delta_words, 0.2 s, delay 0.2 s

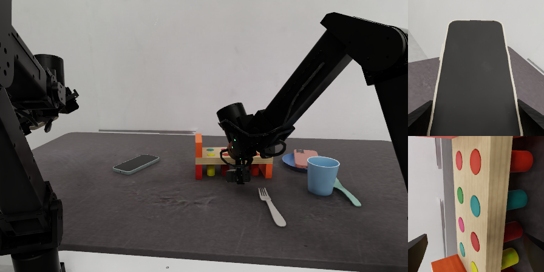R 82 266 765, -2 44 90, 2 90 -44, 88. L -406 152 713, -56 34 76, 67 -35 65, 75. Camera 346, 0 27 96, 100 0 0

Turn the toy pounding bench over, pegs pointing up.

R right 1 down 1 away 17 tipaway 5 tipleft 1 L up 1 tipaway 0 close 41
